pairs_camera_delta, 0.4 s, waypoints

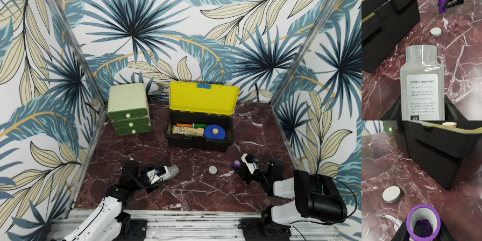R 283 230 902, -71 -24 66, 65 -57 50, 32. L -81 257 822, 72 -1 69, 40 82 -41, 45. Camera 904, 1 -61 -79

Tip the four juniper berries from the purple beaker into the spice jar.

R: position x=+1 y=-9 z=-3 rotation rx=+2.5 ry=-0.1 rz=-1.2 grip=-32 | L: position x=+0 y=+0 z=+0 rotation rx=-0.5 ry=-0.2 rz=+0.0 grip=-45
